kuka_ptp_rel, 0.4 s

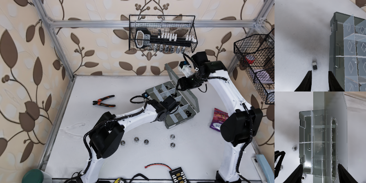R joints 12 117 120 -69 -14 -7, 458 -166 209, 34 32 -88, 41 -90 -17, 59. L joints -52 119 96 -47 -34 -79, 372 -5 105, 61 12 -78, 47 -85 24, 28. Camera -121 64 881, 63 2 -78, 1 -100 -1

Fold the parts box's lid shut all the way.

R: PTP_REL {A1 3.12, A2 -2.96, A3 -6.67, A4 5.26, A5 1.27, A6 3.22}
R: GRIP(59.0)
L: PTP_REL {A1 2.10, A2 -10.08, A3 -12.50, A4 3.80, A5 0.35, A6 2.33}
L: GRIP(27.8)
